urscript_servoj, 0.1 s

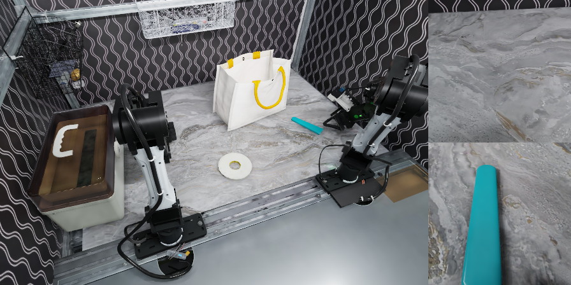R joints -52 72 32 -37 -45 -76, 218 -394 71, 64 32 -70, 46 -89 2, 68. L joints 1 96 21 53 0 0, 394 271 73, 92 -7 -38, -7 -100 1, 95. Camera -315 287 688, 66 -24 -72, -34 -94 0
servoj([-0.9094, 1.2553, 0.5516, -0.6500, -0.7882, -1.3183]) # right
rq_move(70) # right
servoj([0.0123, 1.6785, 0.3748, 0.9189, -0.0076, 0.0019]) # left
rq_move(0) # left

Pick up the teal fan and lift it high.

servoj([-0.8474, 1.3472, 0.3826, -0.1963, -0.8307, -1.1441]) # right
rq_move(72) # right
